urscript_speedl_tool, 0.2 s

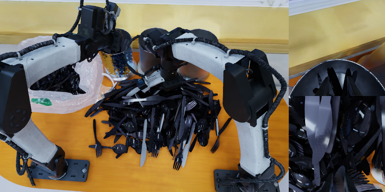R 73 666 409, 1 100 0, -34 0 94, 16. L -113 555 571, 32 59 75, 92 -1 -39, 26. Camera 711, -2 87 49, 100 2 0

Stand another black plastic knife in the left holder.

speedl(in_tool([0.000, 0.000, -0.063, -0.02, 0.02, 0.02]), a=5) # right
rq_move(255) # right
speedl(in_tool([0.044, 0.004, -0.053, 0.00, 0.00, 0.00]), a=5) # left
rq_move(184) # left
